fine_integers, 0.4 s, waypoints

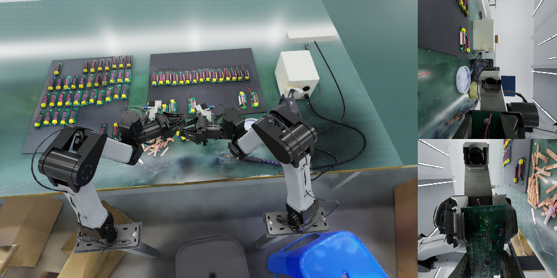R 312 51 139, 12 99 -2, -2 -2 -100, 30. L 358 47 139, 41 -91 -11, 0 -12 99, 30. Camera -134 -18 870, 48 -3 -87, -8 -100 -1
31188,5114,13921,-15895,1115,-752,3016,35778,4717,13857,16662,3193,3528,2993

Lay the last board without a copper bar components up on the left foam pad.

31184,5019,14028,-15826,1142,-720,4796,35777,4717,14017,16621,3186,3554,1187
